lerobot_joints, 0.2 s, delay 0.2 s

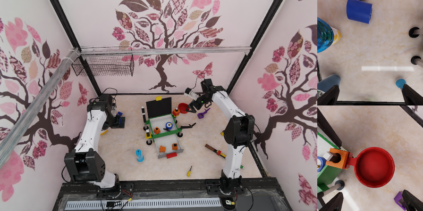R joints 9 118 110 -61 -25 -38, 462 -171 172, 27 46 -84, 79 -61 -8, 93. L joints 2 87 85 -76 0 2, 301 315 195, 20 1 -98, 1 -100 -1, 94. Camera -125 60 888, 64 -1 -77, -3 -100 -1
{"right_j1.pos": 8.5, "right_j2.pos": 118.4, "right_j3.pos": 110.1, "right_j4.pos": -60.7, "right_j5.pos": -25.0, "right_j6.pos": -38.4, "right_grip.pos": 98, "left_j1.pos": 2.1, "left_j2.pos": 86.9, "left_j3.pos": 84.6, "left_j4.pos": -75.9, "left_j5.pos": 0.3, "left_j6.pos": 2.3, "left_grip.pos": 100}

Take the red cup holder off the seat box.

{"right_j1.pos": 8.6, "right_j2.pos": 119.5, "right_j3.pos": 110.2, "right_j4.pos": -59.3, "right_j5.pos": -25.7, "right_j6.pos": -39.2, "right_grip.pos": 100, "left_j1.pos": 2.1, "left_j2.pos": 86.9, "left_j3.pos": 84.6, "left_j4.pos": -75.9, "left_j5.pos": 0.3, "left_j6.pos": 2.3, "left_grip.pos": 100}
